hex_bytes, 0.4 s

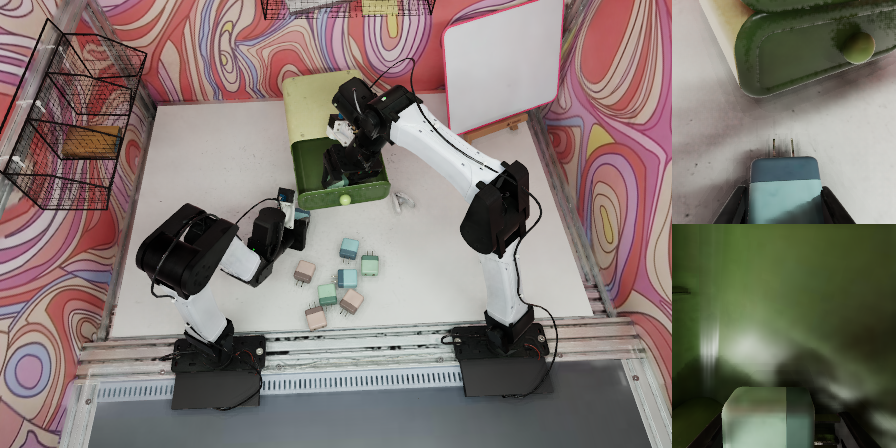R -8 746 510, -43 90 -3, 84 41 37, 61. L -112 914 506, 34 54 77, 94 -12 -32, 42. Camera 933, -2 88 47, 100 2 0

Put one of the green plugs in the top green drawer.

7F98008067FB7F9800848800800800800800800BA4
